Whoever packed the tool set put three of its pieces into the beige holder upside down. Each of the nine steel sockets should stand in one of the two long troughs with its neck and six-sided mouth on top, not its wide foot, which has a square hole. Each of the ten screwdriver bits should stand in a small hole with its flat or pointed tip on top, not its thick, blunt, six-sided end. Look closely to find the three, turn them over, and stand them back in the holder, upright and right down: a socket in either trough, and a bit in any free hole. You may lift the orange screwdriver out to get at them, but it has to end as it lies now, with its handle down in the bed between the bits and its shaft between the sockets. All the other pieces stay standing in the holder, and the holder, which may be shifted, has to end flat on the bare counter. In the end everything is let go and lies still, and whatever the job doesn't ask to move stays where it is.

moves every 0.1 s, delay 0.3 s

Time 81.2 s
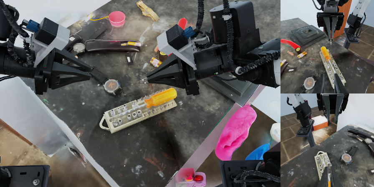C560 R506601319405530492492503600004 L479599320596528505507496400018

R498476502504501518496 L531485504504495482500
R500477501505500515496 L520483505505495485500
R501479500505500513496 L514482506506495488500
R502481499505500511496 L510486505506495491500
R502484498505501509496 L511493502504497494500
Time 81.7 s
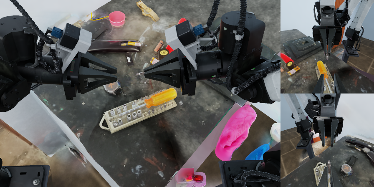C560 R504598321401513494495505600004 L492598319599511505505493400018

R502486497504501508496 L510498501502497495500
R503487497504501508496 L510500502502497496500
R502489497503501508496 L510500501502497496500
R502490497503501507496 L508499502502497496500
R502489498504501506496 L505498502502496497500
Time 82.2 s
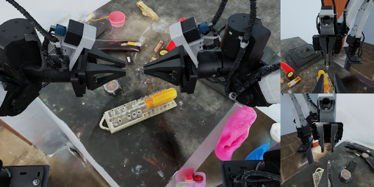C560 R504595321400507494495504600004 L496594320600505506506497400018

R502489499505501505496 L503498502502497497500
R502491499504501504496 L502498502502497498500
R501493499504501503496 L501498501502497498500
R501494500503501503496 L501499501502498498500
R500496500
